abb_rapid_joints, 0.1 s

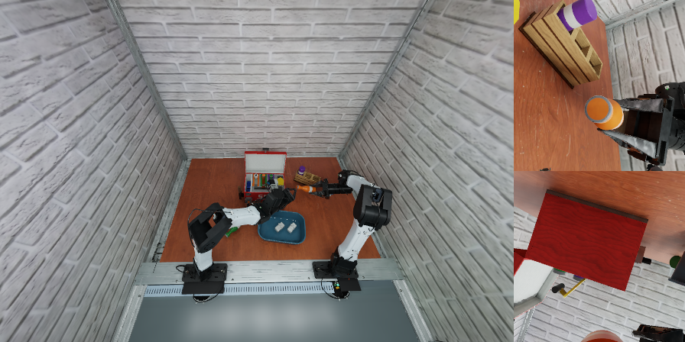R joints -16 112 76 -56 -66 67, 375 -250 123, 23 89 -40, -95 11 -30, 36. L joints -55 105 60 26 -8 -69, 326 -119 172, 65 -69 -33, -7 -48 87, 51. Camera -124 69 906, 63 -1 -77, -2 -100 0
T_ROB_R: MoveAbsJ [-15.8,112.0,75.6,-56.1,-66.1,67.4], vmax, fine, tool0;
T_ROB_R: g_MoveTo 35.8;
T_ROB_L: MoveAbsJ [-54.6,104.7,60.0,25.9,-7.9,-69.5], vmax, fine, tool0;
T_ROB_L: g_MoveTo 51.2;

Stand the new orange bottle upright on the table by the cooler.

T_ROB_R: MoveAbsJ [-15.9,112.1,74.2,-59.4,-70.7,67.5], vmax, fine, tool0;
T_ROB_R: g_MoveTo 0.0;
T_ROB_L: MoveAbsJ [-54.7,107.2,62.7,28.8,-9.1,-72.3], vmax, fine, tool0;
T_ROB_L: g_MoveTo 51.6;
